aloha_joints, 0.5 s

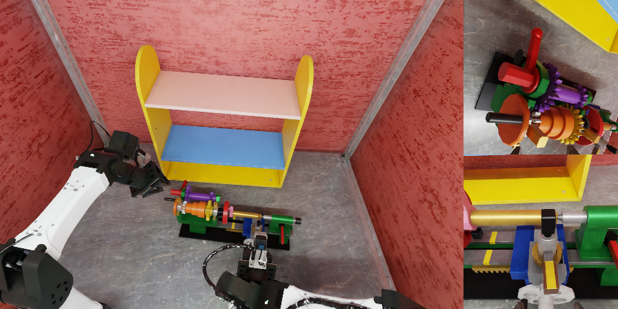R joints 73 73 35 -23 64 59, 217 -119 148, 92 -8 -38, -8 -100 1, 34. L joints -8 92 88 -61 27 -40, 364 180 235, 32 -49 -81, 34 -74 58, 31. Camera -60 -33 882, 66 0 -75, 4 -100 3
[-0.131, 1.614, 1.544, -1.057, 0.466, -0.694, 0.33, 1.269, 1.277, 0.605, -0.410, 1.122, 1.035, 0.37]

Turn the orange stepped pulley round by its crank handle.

[-0.094, 1.514, 1.423, -1.165, 0.426, -1.081, 0.33, 1.269, 1.277, 0.605, -0.410, 1.122, 1.035, 0.37]
